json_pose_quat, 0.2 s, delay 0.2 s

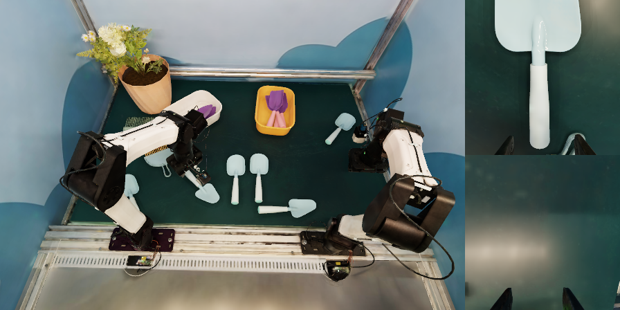R 219 -396 118, 14 -6 -99, -1 -100 6, 43. L 227 178 67, -1 1 -100, -70 71 1, 49. Camera -189 27 820, 54 -1 -84, 2 -100 2
{"right": {"position": [0.219, -0.396, 0.118], "rotation": [0.029, 0.997, -0.005, 0.073], "gripper": 0.043}, "left": {"position": [0.227, 0.178, 0.067], "rotation": [0.001, 0.381, -0.925, -0.007], "gripper": 0.049}}

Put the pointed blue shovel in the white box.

{"right": {"gripper": 0.044}, "left": {"position": [0.230, 0.172, 0.034], "rotation": [-0.002, 0.380, -0.925, -0.005], "gripper": 0.050}}
